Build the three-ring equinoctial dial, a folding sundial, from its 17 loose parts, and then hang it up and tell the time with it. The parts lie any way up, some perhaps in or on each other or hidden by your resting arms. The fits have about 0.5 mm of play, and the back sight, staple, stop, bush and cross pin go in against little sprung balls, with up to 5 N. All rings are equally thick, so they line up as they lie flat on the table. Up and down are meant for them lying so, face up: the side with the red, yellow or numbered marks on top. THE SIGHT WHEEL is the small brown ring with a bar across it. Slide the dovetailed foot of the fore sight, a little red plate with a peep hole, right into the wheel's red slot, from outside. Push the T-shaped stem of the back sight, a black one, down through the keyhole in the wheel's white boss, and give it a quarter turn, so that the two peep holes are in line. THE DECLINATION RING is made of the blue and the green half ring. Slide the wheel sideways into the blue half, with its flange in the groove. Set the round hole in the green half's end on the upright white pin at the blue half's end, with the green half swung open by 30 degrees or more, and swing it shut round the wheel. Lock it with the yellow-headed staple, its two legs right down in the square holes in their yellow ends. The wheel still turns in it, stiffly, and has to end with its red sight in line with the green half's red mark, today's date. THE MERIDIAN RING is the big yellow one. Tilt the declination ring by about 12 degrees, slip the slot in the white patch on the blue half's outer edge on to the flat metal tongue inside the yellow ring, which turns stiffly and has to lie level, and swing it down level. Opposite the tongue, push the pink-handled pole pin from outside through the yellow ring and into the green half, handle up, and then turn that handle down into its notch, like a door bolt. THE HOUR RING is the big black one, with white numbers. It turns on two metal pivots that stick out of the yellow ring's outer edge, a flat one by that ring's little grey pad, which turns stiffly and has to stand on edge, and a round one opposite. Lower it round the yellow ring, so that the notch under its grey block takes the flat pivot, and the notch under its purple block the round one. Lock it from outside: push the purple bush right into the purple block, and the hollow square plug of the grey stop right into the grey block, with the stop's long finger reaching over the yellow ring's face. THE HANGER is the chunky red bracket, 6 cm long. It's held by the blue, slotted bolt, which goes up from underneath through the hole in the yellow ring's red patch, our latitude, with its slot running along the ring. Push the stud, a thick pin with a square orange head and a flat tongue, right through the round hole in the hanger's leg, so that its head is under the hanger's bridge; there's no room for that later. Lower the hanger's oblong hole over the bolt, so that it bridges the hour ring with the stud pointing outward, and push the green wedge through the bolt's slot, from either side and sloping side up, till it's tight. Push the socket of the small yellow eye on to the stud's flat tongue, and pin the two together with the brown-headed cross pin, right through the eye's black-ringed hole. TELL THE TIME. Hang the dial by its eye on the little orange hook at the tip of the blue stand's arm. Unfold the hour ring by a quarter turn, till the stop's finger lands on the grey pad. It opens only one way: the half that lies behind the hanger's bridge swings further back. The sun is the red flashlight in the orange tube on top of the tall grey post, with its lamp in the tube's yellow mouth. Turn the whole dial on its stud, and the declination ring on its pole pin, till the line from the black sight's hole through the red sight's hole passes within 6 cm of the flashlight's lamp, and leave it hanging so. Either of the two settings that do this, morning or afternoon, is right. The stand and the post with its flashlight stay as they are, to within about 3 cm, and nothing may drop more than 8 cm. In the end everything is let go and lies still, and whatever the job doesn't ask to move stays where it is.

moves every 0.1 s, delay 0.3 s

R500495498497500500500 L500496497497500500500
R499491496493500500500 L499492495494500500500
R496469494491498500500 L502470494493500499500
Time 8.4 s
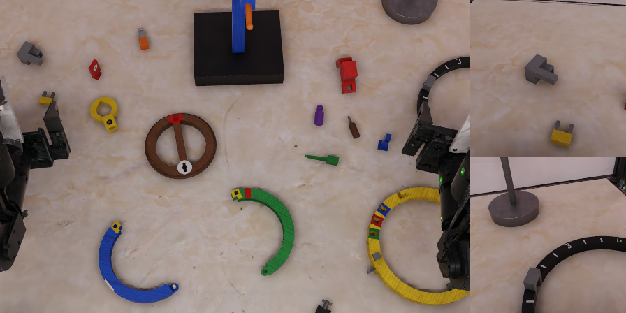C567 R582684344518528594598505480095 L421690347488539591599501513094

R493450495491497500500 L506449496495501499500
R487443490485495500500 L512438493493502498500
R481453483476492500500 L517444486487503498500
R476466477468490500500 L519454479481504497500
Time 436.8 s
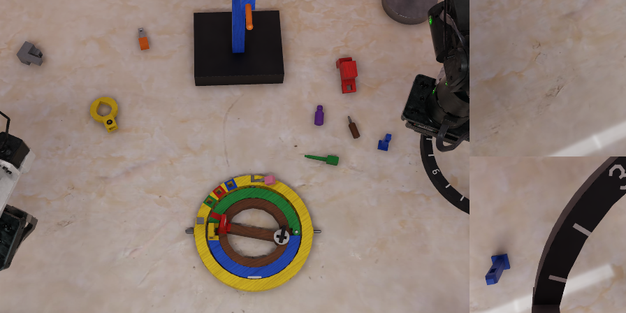C567 R570685336508598516593498464013 L430681301518591538591500459031

R474501468497496496490
R479500475498497497490
R480500478498499497490
R478501477498499497490
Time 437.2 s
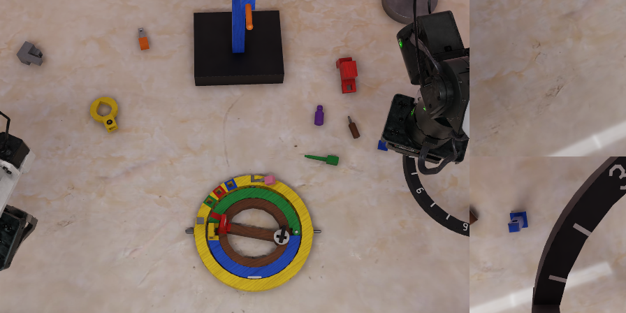C567 R561683329508598517595497469013 L430681301518591538591499459031

R471503473498497496490
R479503478498498497490
R479503480498499496490
R477503481498499496490
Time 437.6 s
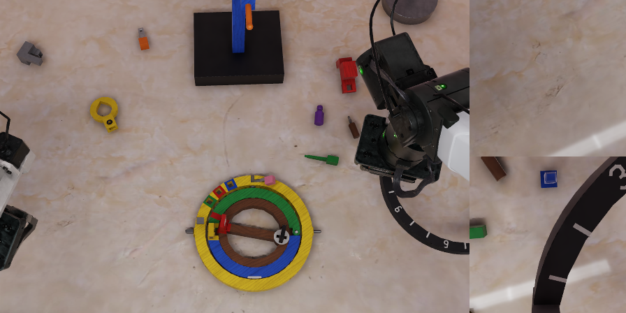C567 R552682321508598517597497475013 L430681301518591538591499459031

R469504477498498496490
R476504484498499496490
R476505487498500496490
R472506489498499495490
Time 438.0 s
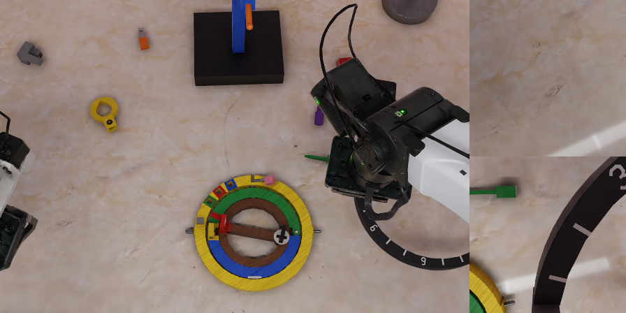C567 R542682315508598517598496480013 L430681301518591538591499459031

R465507486498497495490
R473506489498498496490
R474507491499499495490
R471508491499499495490
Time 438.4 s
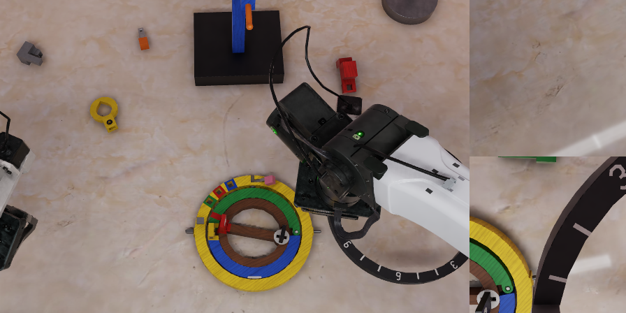C567 R532683309508598517599495485013 L430681301518591538591499459031

R463510489499498495490
R473510491498498495490
R474510493498499495490
R471511494499499494490
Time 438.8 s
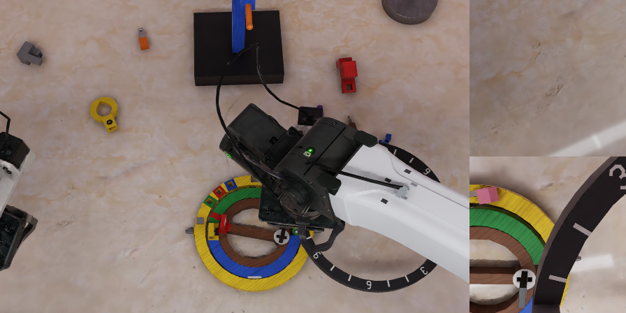C567 R521684306507598517599494489013 L430681301518591538591499459031

R463513494499498494490
R472513493499498494490
R475514496498498494490
R473515498499498494490
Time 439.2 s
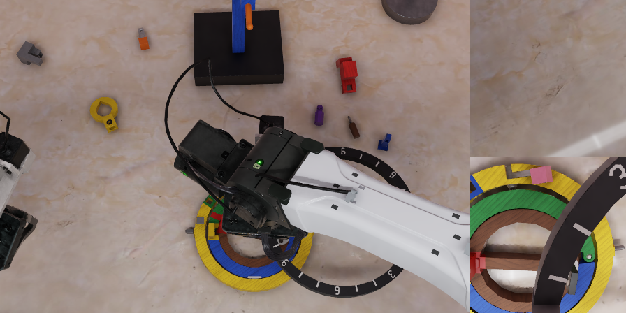C567 R510685303507598517600494493013 L430681301518591538591499459031

R464517499499498494490
R474517497499498493490
R476518497499498493490
R479516499499499494490
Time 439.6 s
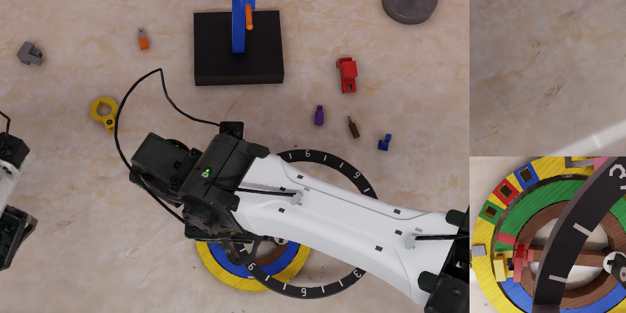C567 R498687303507598517600493496013 L430681301518591538591499459031

R476516501499498495490
R480517499499498494490
R489520497499499493490
R494522497499499493490
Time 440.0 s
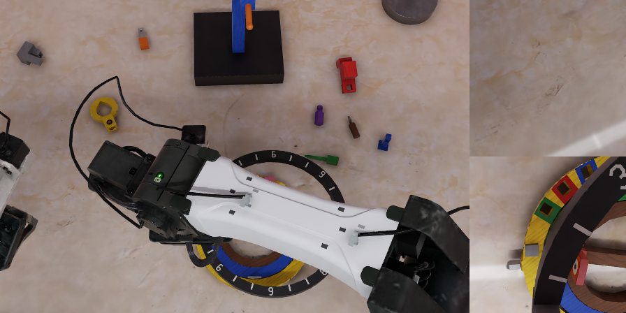C567 R489689303507598517600493499013 L430681301518591538591499459031

R498523498499500493490
R500520499499500494490
R501519500500500495490
R501519500500500495490
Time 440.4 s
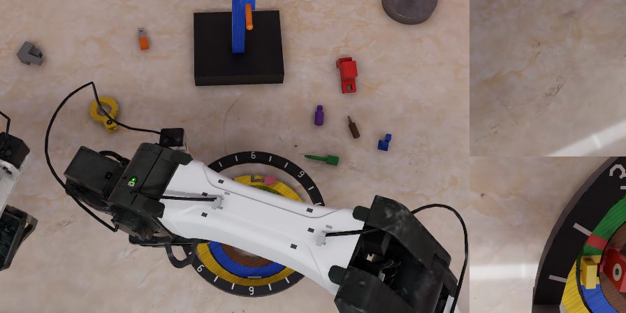C567 R482692302507598517600493501013 L430681301518591538591499459031

R501521500500500495490
R503524499500500495490
R504526498499500494490
R505525498499500494490
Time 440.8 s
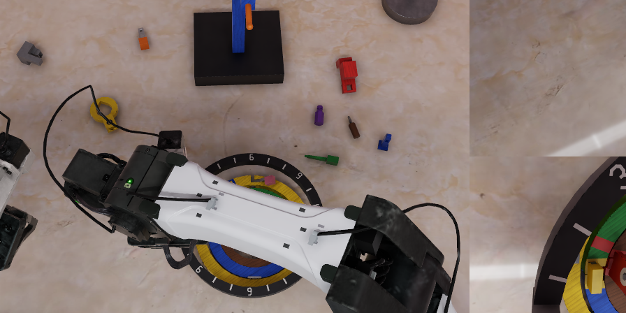C567 R482694303507598517600493501013 L430681301518591538591499459031

R503521499500500494490
R503520499500500494490
R504519499499500494490
R504518499499499494490
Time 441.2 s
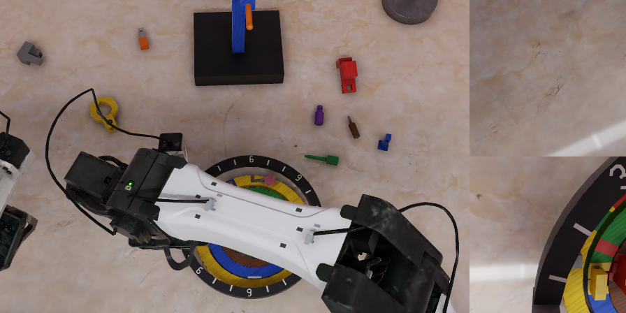C567 R482696303507598517600492501013 L430681301518591538591499459031

R504517499499499494490
R504517499500499494490
R504515499500499495490
R502508499
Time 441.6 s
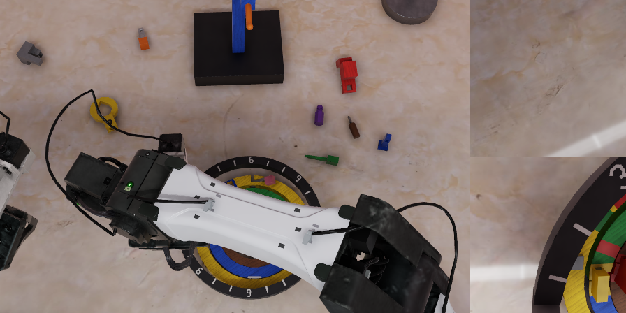C567 R482696303508598517600492501013 L430681301518591538591499459031

hold
hold
hold
hold
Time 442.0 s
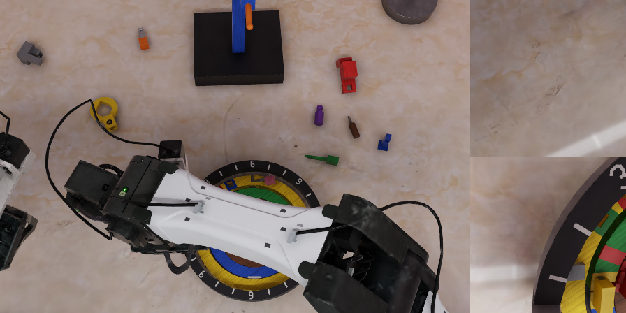C567 R482700302512598516599488501013 L430681301518591538591499459031

hold
R500501499
R500503499498499499490
R500504499
R499506499
R498505499
R498504500
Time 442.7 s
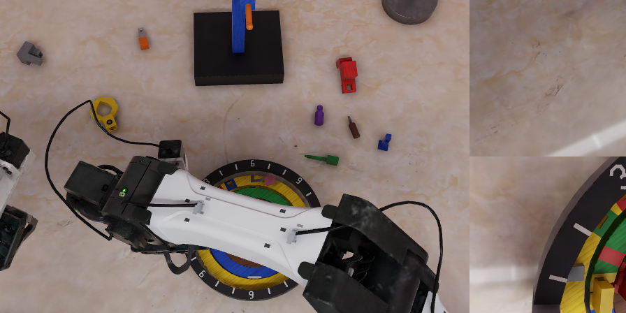C567 R482701302512598517599487501013 L430681301518591538591499459031

R497503500
R497503500
R497504500
R497504500
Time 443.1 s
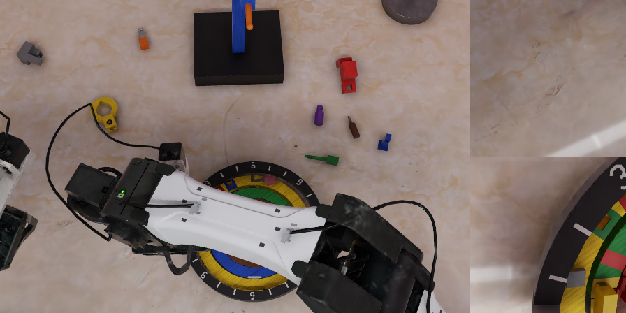C567 R483702302514598516599486502013 L430681301518591538591499459031

R498505499
R499505499
R499506499
R499505499
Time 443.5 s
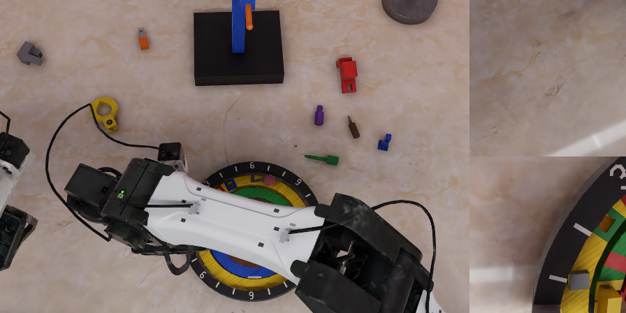C567 R482703302513598516599486502013 L430681301518591538591499459031

R498505499
R499506499
R499506499
R499505499
